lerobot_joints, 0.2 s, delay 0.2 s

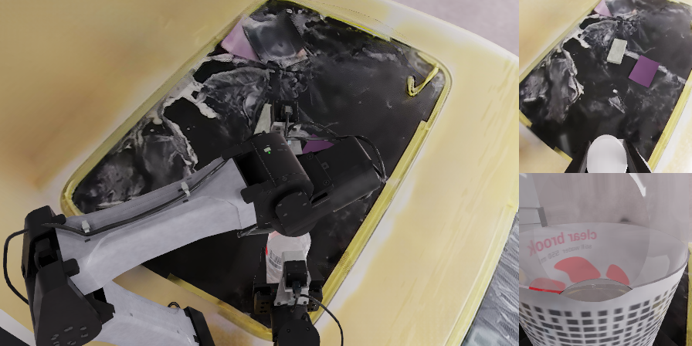R joints 74 171 134 43 0 3, 205 416 85, 28 96 10, 96 -28 -5, 61. L joints 3 64 70 -78 -46 -59, 194 446 259, 17 74 -65, 95 -31 -10, 30. Camera 5 -6 886, 22 58 -78, 94 -35 0
{"right_j1.pos": 74.4, "right_j2.pos": 170.9, "right_j3.pos": 134.5, "right_j4.pos": 42.6, "right_j5.pos": 0.1, "right_j6.pos": 2.9, "right_grip.pos": 66, "left_j1.pos": 2.6, "left_j2.pos": 63.5, "left_j3.pos": 69.9, "left_j4.pos": -78.2, "left_j5.pos": -46.4, "left_j6.pos": -58.9, "left_grip.pos": 33}

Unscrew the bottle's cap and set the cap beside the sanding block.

{"right_j1.pos": 74.5, "right_j2.pos": 170.8, "right_j3.pos": 134.4, "right_j4.pos": 42.4, "right_j5.pos": 0.3, "right_j6.pos": 2.7, "right_grip.pos": 84, "left_j1.pos": 20.0, "left_j2.pos": 62.8, "left_j3.pos": 64.5, "left_j4.pos": -56.2, "left_j5.pos": -34.4, "left_j6.pos": -34.4, "left_grip.pos": 13}
